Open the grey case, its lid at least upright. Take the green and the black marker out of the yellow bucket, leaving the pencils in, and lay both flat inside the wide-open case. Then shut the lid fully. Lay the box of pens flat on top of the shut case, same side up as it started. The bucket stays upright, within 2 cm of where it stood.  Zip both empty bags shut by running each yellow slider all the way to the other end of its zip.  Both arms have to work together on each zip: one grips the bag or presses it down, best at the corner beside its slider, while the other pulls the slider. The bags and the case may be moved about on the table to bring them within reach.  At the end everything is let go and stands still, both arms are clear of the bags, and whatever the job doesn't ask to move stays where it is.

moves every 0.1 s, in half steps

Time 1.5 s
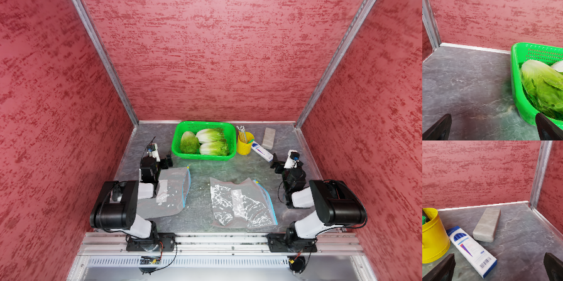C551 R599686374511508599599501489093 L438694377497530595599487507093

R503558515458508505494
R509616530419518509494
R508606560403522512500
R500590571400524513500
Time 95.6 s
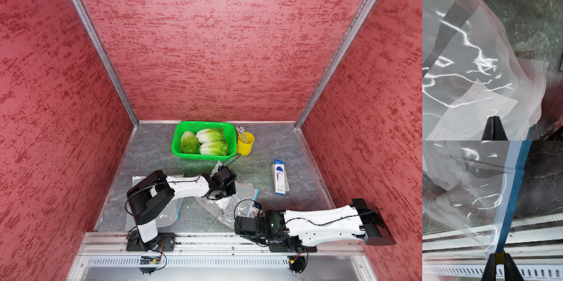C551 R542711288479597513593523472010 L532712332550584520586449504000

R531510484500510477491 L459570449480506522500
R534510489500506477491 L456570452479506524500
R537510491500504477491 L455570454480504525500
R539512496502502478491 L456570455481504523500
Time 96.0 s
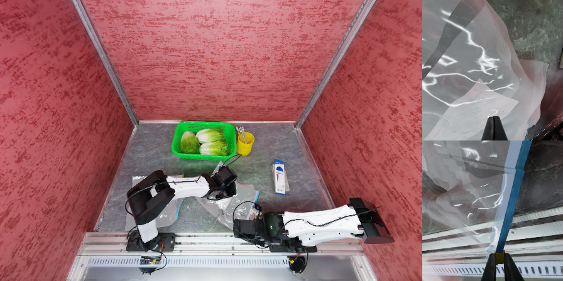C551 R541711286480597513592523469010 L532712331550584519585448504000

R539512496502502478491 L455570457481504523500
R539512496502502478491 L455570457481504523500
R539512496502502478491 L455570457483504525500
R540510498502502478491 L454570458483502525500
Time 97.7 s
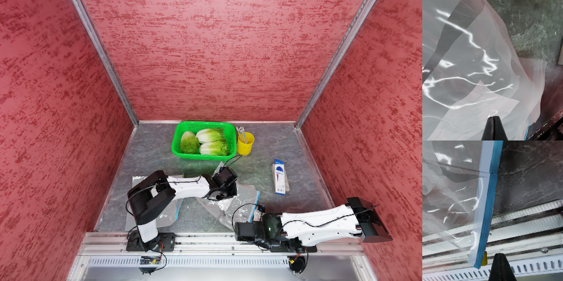C551 R548712285493599511595510470000 L533712330552584517585447503000

R481500508503504510500 L449568465484500526500
R469496506503504515500 L446570465484500526500
R469496506503504515500 L447568463484500526500
R472496506503504512500 L447570463483500528500
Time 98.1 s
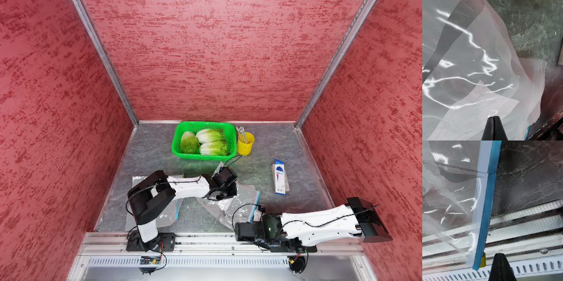C551 R548712285492599511595511470000 L533712330552584517585447503000

R479496507503504510500 L447570463483500528500
R487496507502504507500 L446570465483500528500
R492498507 L447568463484500526500
R496498505 L449568465484500526500
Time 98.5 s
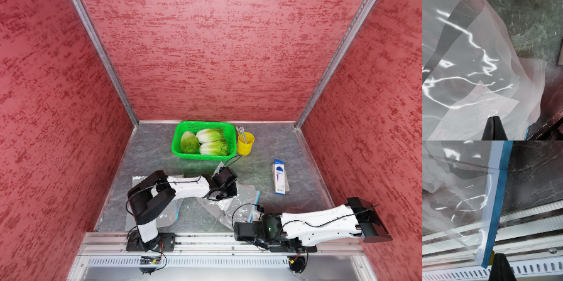C551 R546712285489599512594514470000 L533712330552584517585447503000

R498498503 L449568465484500526500
R498498503 L447570463483502528500
R522474505502498494526 L457542471487500523500
R543450506502496484526 L467514477489500517500
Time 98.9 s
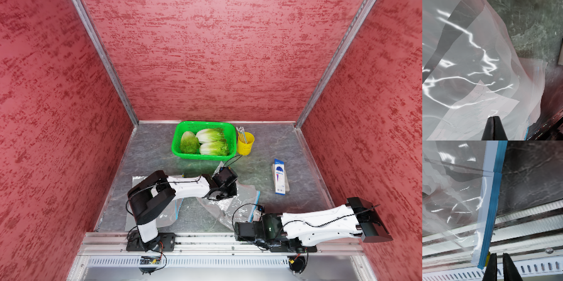C551 R547711285491599512594513469017 L533712330551584517585448503000

R523418516503492492518 L470484484492502514500
R494396523506486499500 L473456489496504512500
R457406545509482505500 L443420501503506512500
R426420564512478507500 L413388510510508513500
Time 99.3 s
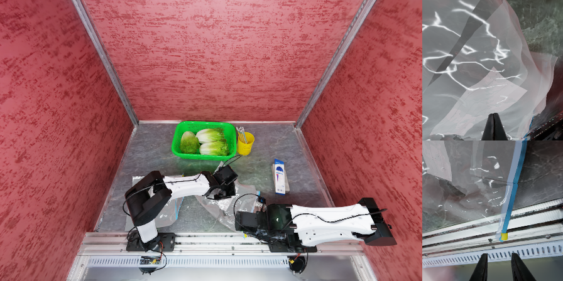C551 R542696291485598516594520471026 L528708329545588514589454504000

R405450581515480507500 L373400524516508515500
R395470587517478508500 L351430530519508518500
R391486589518478509500 L336474526517508524500
R387490591520480511500 L325504514514510531500
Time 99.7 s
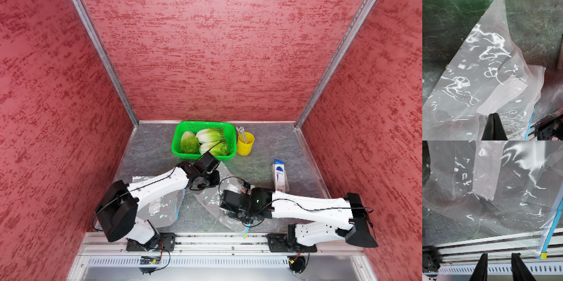C551 R528692305483596522594523476026 L508695336541588523591457501000

R384490592520480511500 L326512513511512532500
R383488593520480511500 L331506514513512528500
R384488594518480512500 L336502520517514526500
R387490594518482509500 L342502522519514528500
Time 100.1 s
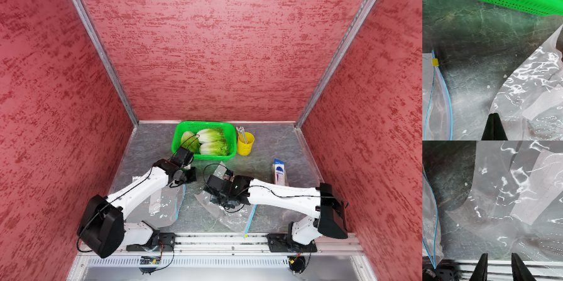C551 R511692320478593529594528482026 L480695343529590531595469501000

R388492592518482509500 L347510532523514526500
R387494591518482509500 L351520540526512526500
R385496593518482509500 L361550540525508523500
R384498594520482511500 L377568545528506520500
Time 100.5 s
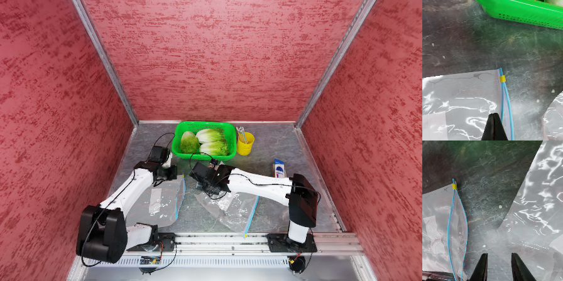C551 R494693335473590535594532489026 L455701348517591539598480503000

R381508595520482513500 L409580535522506515500
R381518595520482513500 L434580532517504511500
R392544585518484512500 L469576516511504506500
R401564577516486512500 L489574504507504501500
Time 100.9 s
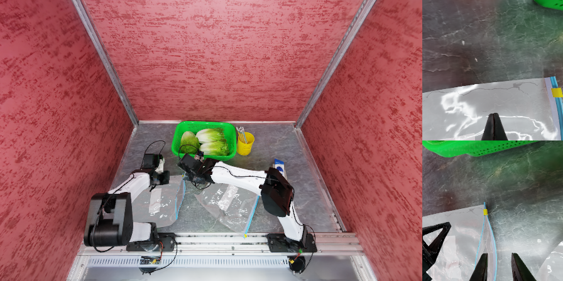C551 R478699350467585541593537497026 L444716350511591540599486505000

R429572554511490506500 L499562482496504499500
R447566537506492502500 L500550464488502498500
R463532524505492504500 L503526474493502499500
R470506515505494507500 L504520475493502499500
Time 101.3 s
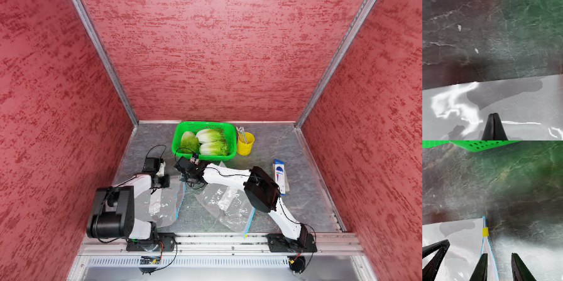C551 R473710355468585542593536498026 L443721348511592538599486505000

R477490510505494507500 L503520474493502499500
R478490508505494507500 L503520474493502499500
R479492507503494505500 L501520476493502499500
R482492506503494505500 L503520474493502499500
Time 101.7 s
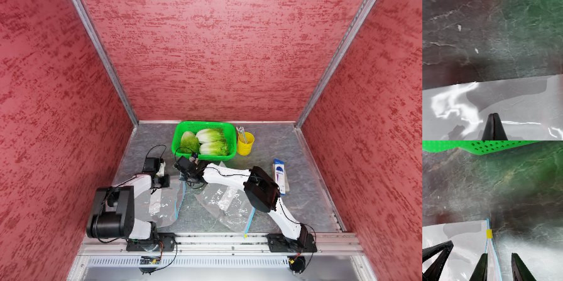C551 R472709356466584543593538500026 L443721348511592538599486505000

R485496503502494504500 L503520474493502499500
R492504501 L504518475493502499500
R496506499 L503518474491502498500
R497506498 L501518476491502498500
